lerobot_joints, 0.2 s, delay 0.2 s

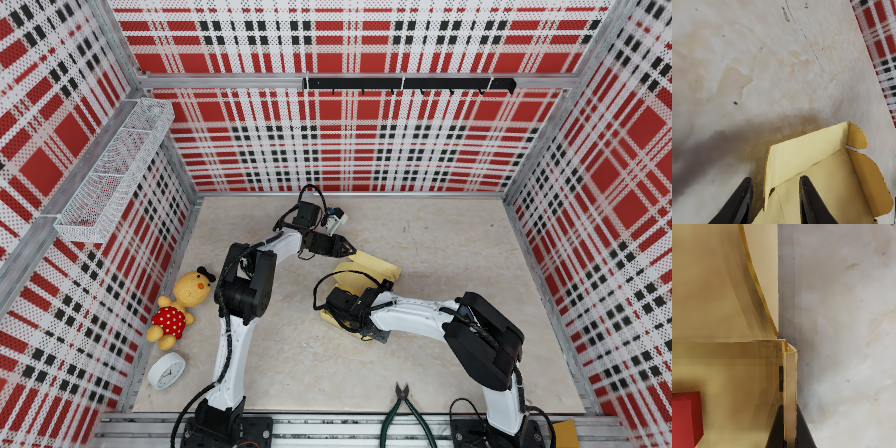R joints 56 116 76 -50 25 82, 257 -49 27, 34 -25 -91, -46 -88 7, 5. L joints -18 135 98 -21 48 -5, 478 25 55, 12 -81 -57, -52 -54 66, 34. Camera -96 57 911, 62 1 -78, 1 -100 0
{"right_j1.pos": 55.9, "right_j2.pos": 116.1, "right_j3.pos": 75.5, "right_j4.pos": -50.3, "right_j5.pos": 25.0, "right_j6.pos": 82.5, "right_grip.pos": 5, "left_j1.pos": -18.0, "left_j2.pos": 134.9, "left_j3.pos": 98.4, "left_j4.pos": -20.6, "left_j5.pos": 47.6, "left_j6.pos": -4.5, "left_grip.pos": 36}

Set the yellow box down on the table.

{"right_j1.pos": 55.9, "right_j2.pos": 116.1, "right_j3.pos": 75.5, "right_j4.pos": -50.3, "right_j5.pos": 25.0, "right_j6.pos": 82.5, "right_grip.pos": 0, "left_j1.pos": -18.8, "left_j2.pos": 137.6, "left_j3.pos": 99.9, "left_j4.pos": -19.9, "left_j5.pos": 46.2, "left_j6.pos": -4.9, "left_grip.pos": 36}
